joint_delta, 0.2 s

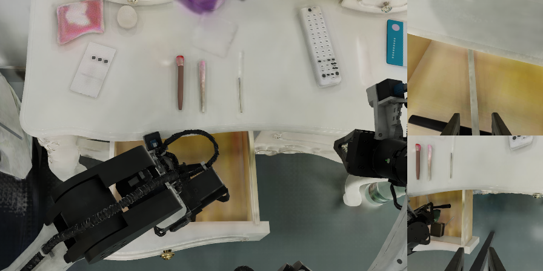R joints -40 72 61 -66 -29 -33, 237 -321 177, 47 25 -85, 0 -96 -28, 24. L joints -59 130 53 4 -43 -72, 282 -17 -90, 69 18 -70, 30 -95 6, 31. Camera -4 4 895, 34 -12 -93, -3 -99 11

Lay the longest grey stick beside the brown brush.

R500500500500500500501 L504508503508501495499
